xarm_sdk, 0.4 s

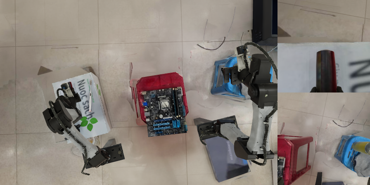R 276 -353 765, 47 -1 -88, -1 -100 1, 93. L 399 442 272, 71 2 -70, 5 -100 1, 22. Camera 230 64 1794, 4 -1 -100, -24 -97 0
right.set_servo_cartesian([276.4, -353.4, 765.1, 179.6, -27.9, -0.5])
right.set_gripper_position(850)
left.set_servo_cartesian([399.0, 441.9, 272.5, 178.8, -45.2, 3.5])
left.set_gripper_position(198)

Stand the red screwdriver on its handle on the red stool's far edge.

left.set_servo_cartesian([406.6, 445.6, 284.5, 179.6, -46.9, 3.0])
left.set_gripper_position(145)
